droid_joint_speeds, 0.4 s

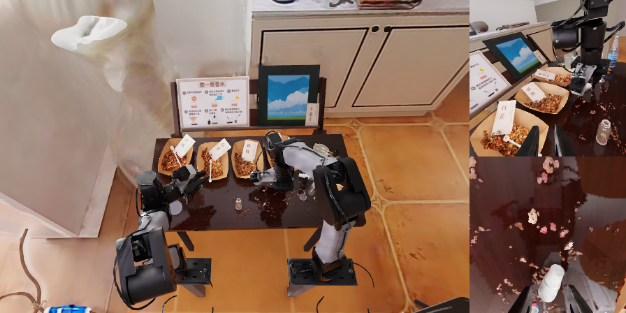R joints 22 104 66 -54 7 -65, 289 -128 24, 1 -12 -99, 100 -5 2, 36. L joints 17 67 13 35 72 25, 264 146 150, 55 -83 -11, -83 -54 -12, 18. Camera -154 30 940, 53 2 -85, 1 -100 -2

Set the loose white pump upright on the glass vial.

[-0.01, 0.07, 0.00, 0.04, -0.01, 0.00, 0.59, 0.00, 0.00, 0.00, 0.00, 0.00, 0.01, 0.80]
